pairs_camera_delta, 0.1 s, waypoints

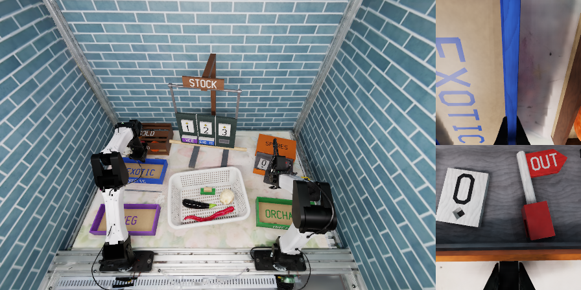R 288 174 982, 14 15 98, 96 21 -17, 18. L -408 83 1021, 0 65 76, 6 -76 65, 6. Camera 893, 1 -64 -76

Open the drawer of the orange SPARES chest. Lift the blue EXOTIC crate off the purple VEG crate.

R: position x=+0 y=-1 z=+0 rotation rx=-0.2 ry=-0.2 rz=+0.1 grip=-18 | L: position x=+0 y=-6 z=+0 rotation rx=+0.3 ry=-0.2 rz=-0.4 grip=-6
